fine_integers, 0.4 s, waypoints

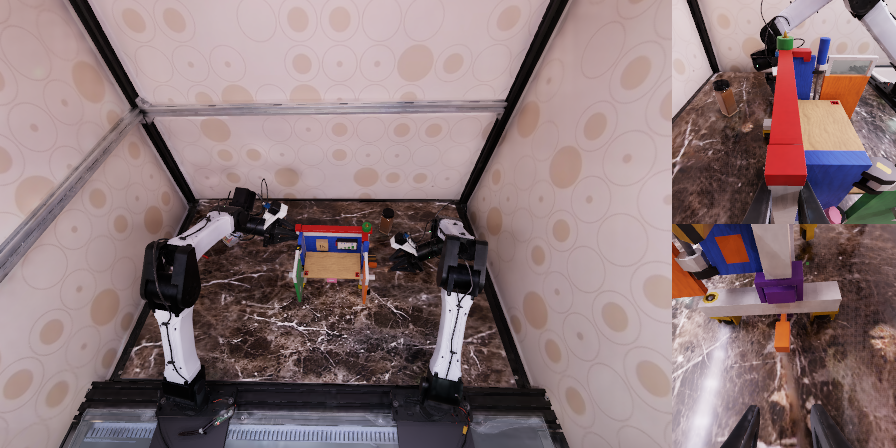R 417 -252 34, -5 82 -56, 99 -2 -11, 36. L 422 71 192, -3 -96 -26, -100 3 0, 20. Camera -121 -72 885, 64 2 -77, 2 -100 -1
41692,-25196,3439,-16728,-15469,-7619,3570,42161,7117,19157,13797,-14148,10549,1994

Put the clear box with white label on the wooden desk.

41692,-25196,3439,-16738,-15545,-7574,3366,42145,7113,19227,13798,-14171,10540,3093
